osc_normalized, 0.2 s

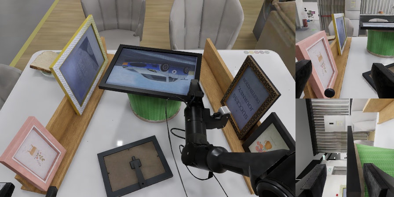R 485 -134 197, 99 -9 6, 6 -1 -100, 52. L 183 282 186, 100 -5 -6, -6 -100 -6, 83. Camera 3 6 706, 67 1 -75, 0 -100 -1

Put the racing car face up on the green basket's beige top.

[-0.013, 0.020, 0.006, -0.003, -0.002, 0.189, -0.25, 0.000, 0.000, 0.000, 0.000, 0.000, 0.000, -1.00]
